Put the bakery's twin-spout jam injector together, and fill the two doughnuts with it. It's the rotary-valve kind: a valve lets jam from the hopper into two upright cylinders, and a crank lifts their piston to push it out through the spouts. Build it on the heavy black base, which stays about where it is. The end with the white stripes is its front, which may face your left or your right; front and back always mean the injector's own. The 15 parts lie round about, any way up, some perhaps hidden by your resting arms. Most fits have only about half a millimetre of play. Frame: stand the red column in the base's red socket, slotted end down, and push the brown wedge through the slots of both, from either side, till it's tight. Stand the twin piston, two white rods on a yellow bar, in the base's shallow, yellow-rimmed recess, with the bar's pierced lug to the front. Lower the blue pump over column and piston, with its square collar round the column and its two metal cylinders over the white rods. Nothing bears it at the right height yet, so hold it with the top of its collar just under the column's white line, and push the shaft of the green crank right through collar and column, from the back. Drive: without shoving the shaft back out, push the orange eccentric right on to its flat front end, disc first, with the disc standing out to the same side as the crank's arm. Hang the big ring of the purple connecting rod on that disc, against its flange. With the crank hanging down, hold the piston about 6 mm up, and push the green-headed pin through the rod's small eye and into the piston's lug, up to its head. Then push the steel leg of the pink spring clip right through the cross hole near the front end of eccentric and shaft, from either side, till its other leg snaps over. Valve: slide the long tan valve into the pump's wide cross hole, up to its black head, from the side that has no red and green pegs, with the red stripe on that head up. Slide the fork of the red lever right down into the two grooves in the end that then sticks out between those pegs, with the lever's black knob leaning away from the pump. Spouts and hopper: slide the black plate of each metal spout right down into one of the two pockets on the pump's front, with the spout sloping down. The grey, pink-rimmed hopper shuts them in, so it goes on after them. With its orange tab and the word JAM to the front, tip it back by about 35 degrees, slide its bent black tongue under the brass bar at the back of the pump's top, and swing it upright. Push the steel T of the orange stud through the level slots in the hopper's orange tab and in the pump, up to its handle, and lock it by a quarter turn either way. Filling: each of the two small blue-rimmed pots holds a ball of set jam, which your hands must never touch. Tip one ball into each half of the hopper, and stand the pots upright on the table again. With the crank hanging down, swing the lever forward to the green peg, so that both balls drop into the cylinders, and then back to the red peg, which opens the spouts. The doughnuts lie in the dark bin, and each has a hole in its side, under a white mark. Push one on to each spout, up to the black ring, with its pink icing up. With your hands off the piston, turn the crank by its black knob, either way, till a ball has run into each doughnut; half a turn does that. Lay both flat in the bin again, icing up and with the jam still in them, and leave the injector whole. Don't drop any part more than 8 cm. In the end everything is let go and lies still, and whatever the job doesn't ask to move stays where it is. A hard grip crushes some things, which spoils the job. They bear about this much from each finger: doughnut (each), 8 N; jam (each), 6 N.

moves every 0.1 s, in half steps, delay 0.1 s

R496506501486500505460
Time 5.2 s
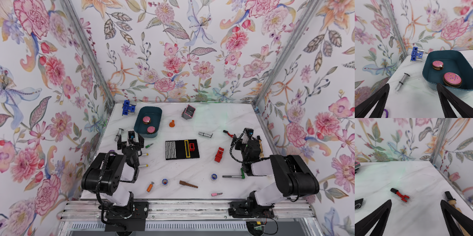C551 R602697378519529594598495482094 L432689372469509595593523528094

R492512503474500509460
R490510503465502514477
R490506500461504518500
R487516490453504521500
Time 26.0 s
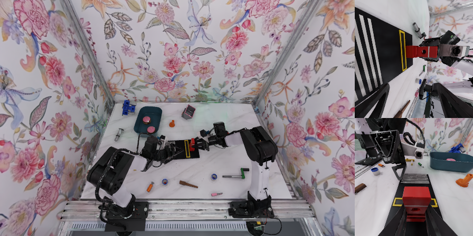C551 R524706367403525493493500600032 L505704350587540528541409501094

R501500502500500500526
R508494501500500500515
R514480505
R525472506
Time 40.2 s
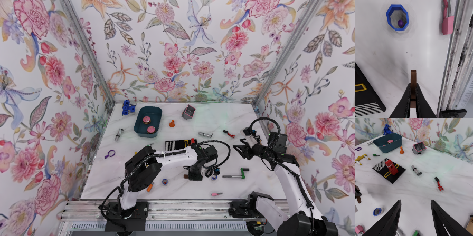C551 R580677352449557564579501562057 L526708320509599491498491400011

L554476542477454473490
R486494491498510507491 L552472546477454473490
R471488482494522512491 L552470548475454474490
R460480478492534519495 L549466551474456472490
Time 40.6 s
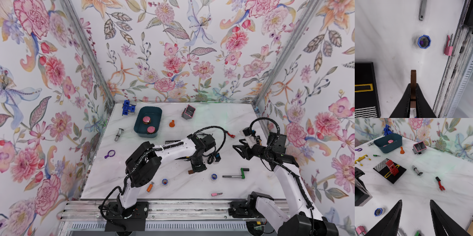C551 R577677350448557564579504561049 L532703329524596485518480404011

R465474484490546523500 L547464552474456472490
R473474498487554525500 L544462554473456471490
R478476507485560527500 L542460558473458471490
R481472517489562528500 L540454562473460468490
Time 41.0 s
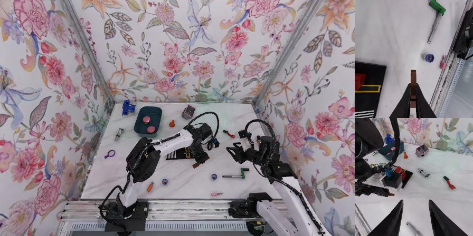C551 R567672345451554568586515549049 L537697338540590481536466413011

R483466523492566529500 L538452566472460466490
R485460529497568530500 L532448569472462466490
R483452533500568530500 L531446570472464466490
R497450535505558524500 L526460548478474474490
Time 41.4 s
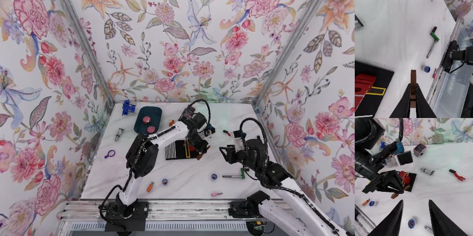C551 R558672344459556572591529529049 L540690350556580481546450426011

R495446536511558524500 L521458547478476474490
R488448534515556526500 L519454551477476473490
R485452529515548523500 L518458547481480475490
R476450528518550527500 L510456556481478475490
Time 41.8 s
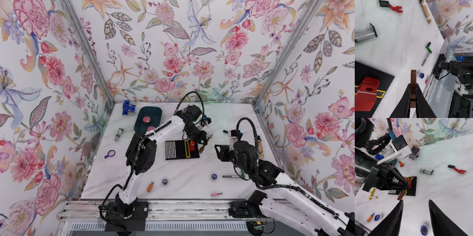C551 R553671345468554578592536513049 L541683358567572482549439438011

R471454527519556531500 L506452558479478473490
R456464518523558533500 L512464542483486478490
R455470517525560536500 L514478525491492484490
R482466519523552530500 L516492505494498489490
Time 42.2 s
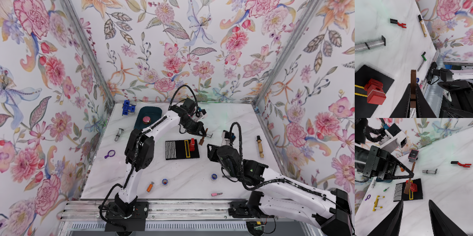C551 R543673345479550584590543497049 L539678366575565484550430448011

R492468519526550531500 L517498499497500492490
R494470515527546529500 L517500499498502494490
R487480513525542526500 L514500499
R490484510521534521500 L514502499
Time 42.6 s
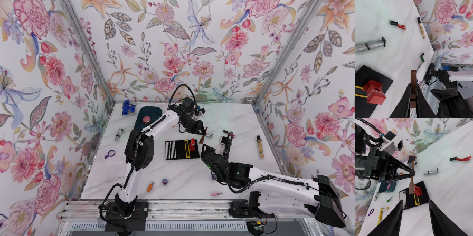C551 R539675345488543590584552486049 L540678366576563483549429450011

R500482510520530520500 L512498499
R502478509521526517500 L507496500
R502484506518524514500 L504496502
R502494506516522508500
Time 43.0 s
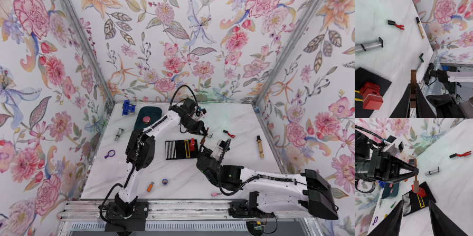C551 R537675345493537593578560482049 L541678365576562483547428449011

R504496505515520506500
R505496504515520506500
R505496504515518506500
R508494504512516503500
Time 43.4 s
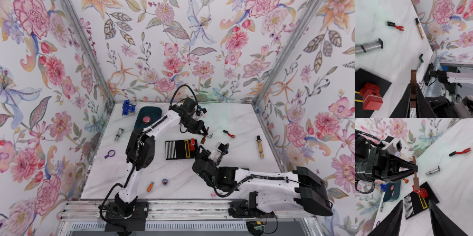C551 R535677345496534594574564480049 L541678366577562483547428449011

R512492506510512500500
R514490505509512498500
R514490505509510496500
R514492505508510494500
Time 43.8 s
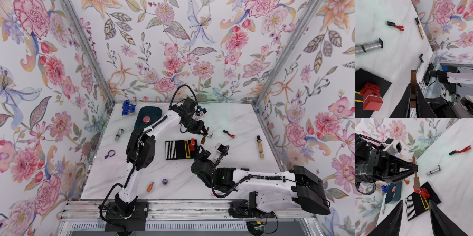C551 R535677345497533594572566479049 L541678366577562483547428449011

R514492505508508494500
R511494504506508495500
R507494502505504496500
R504498502
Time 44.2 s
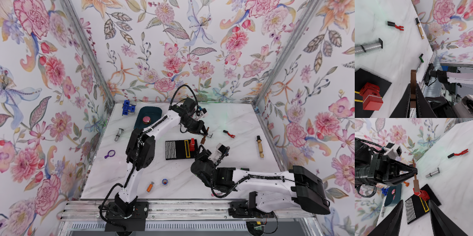C551 R536676346501530595572566479049 L541678366577562483547428449011

hold
hold
hold
hold
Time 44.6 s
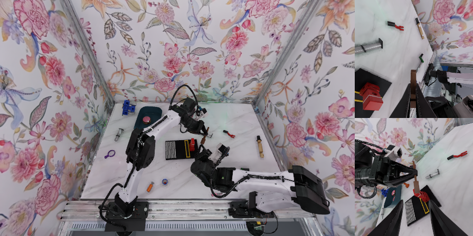C551 R537676346502529596572566479049 L541678366577562483547428449011

hold
hold
hold
hold
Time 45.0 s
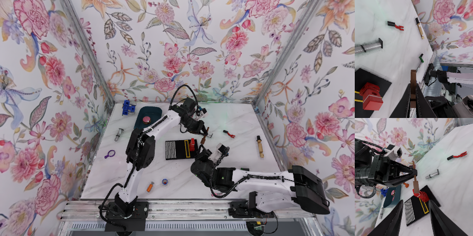C551 R537676346502529596573565479049 L541678366577562483547428449011

R503502513500498497500
R506506528504498495500
R505508536504494492500
R502506542505492494500
R490502540504488495500
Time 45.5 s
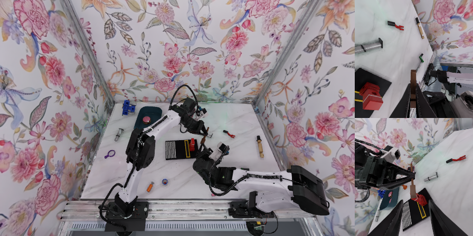C551 R540678350504527596576562480049 L541678366576562483547428449011

R486500538505486496500
R483496528504488499500
R484496525501490502500
R483496523501492504500
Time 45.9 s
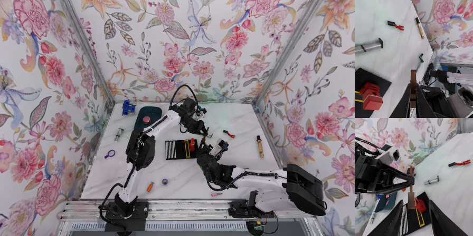C551 R540679354502525597579559483049 L541678366576562483547428449011

R485498524501492504500
R486498521501494504500
R485498519501494504500
R486500521499494506500
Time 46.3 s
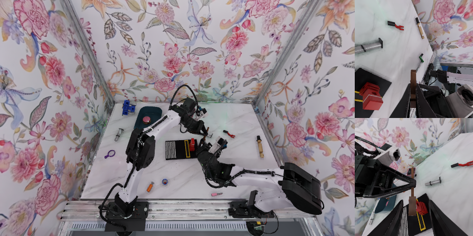C551 R540679357501525597579559484049 L541678366576562483547428449011

R487498520499494506500
R487494515500494507500
R484492509500494507500
R485492507500494507500
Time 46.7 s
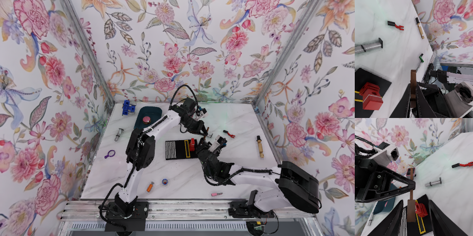C551 R540680359501525597579559484049 L541678366576562483547428449011

R486494505499494506500
R488494507501496504500
R489492506
R491492504
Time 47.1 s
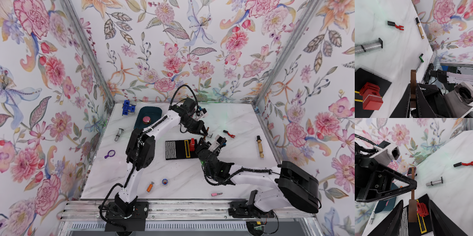C551 R539680359499526597579559485049 L541678366576562483547428449011

R492490503
R497492502
R498496501
hold
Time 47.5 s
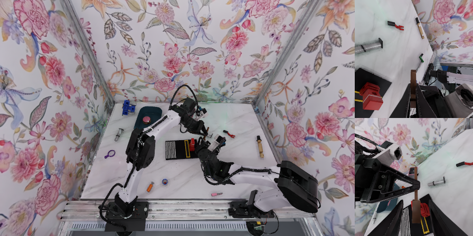C551 R538679360498525597578561486049 L541678366576562483547428449011

hold
R501500502498500501460
R502498499500500503460
R502500499500500503471
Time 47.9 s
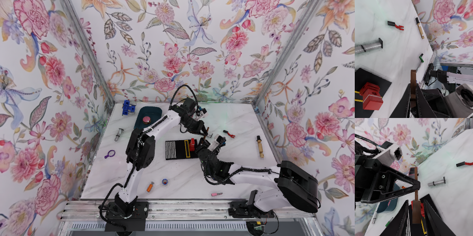C551 R538679360498525597578561485013 L541678366576562483547428449011

R500498500500500503487
R500498500500500503488
R500498500500500503488
L500498500500500500514
L500498500500500500513
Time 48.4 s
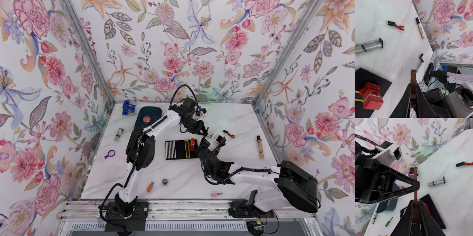C551 R538679360498525597578561485013 L541678366576562483547428449012

L494492502500500500511
L485486504
L474476505
L462470504
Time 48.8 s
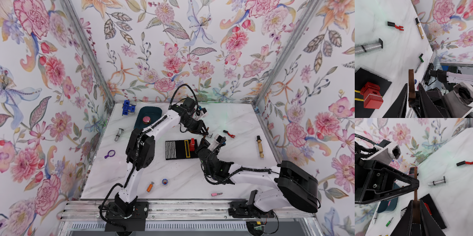C551 R538679360498526597577562485013 L541676366576562483547428448022

L449460506
L442452506
L458454497
L474462489
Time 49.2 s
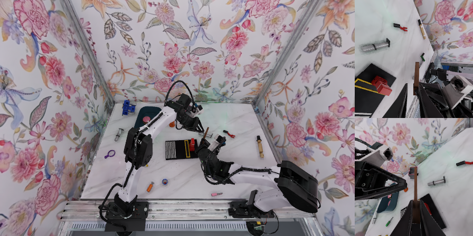C551 R538679360498526597578561485013 L533673370575564485549429449022

L490474480496504495500
L495474481498504494500
L498474484500504493500
L499474486501502494500
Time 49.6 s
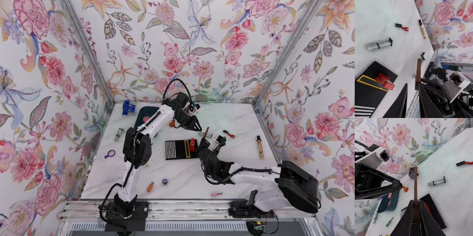C551 R538679360498526597577562485013 L532673369575564483549429450022

L497476487
L497478490
L497486492
L499498496
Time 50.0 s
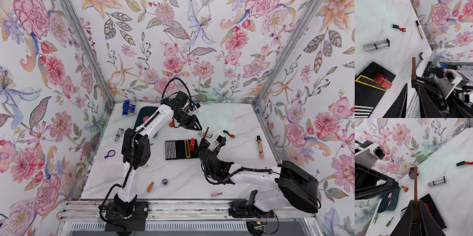C551 R538679360498526597577562485013 L532669368577562484547428448022

L499508498
L500512500
L501508502
L501506502
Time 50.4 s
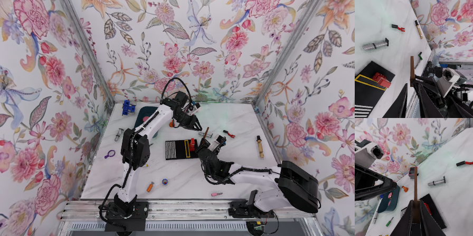C551 R538679360498526597577562485013 L532669367577562483547428449022

L501504502
L501504502
L501504502
L501504502
hold
R504522482491494492490 L474512492492496493500
R507546467481486482490 L448518482486492488500
R507546467481486482490 L454510482487494487500
R509560456476484478490 L459504499494492482500
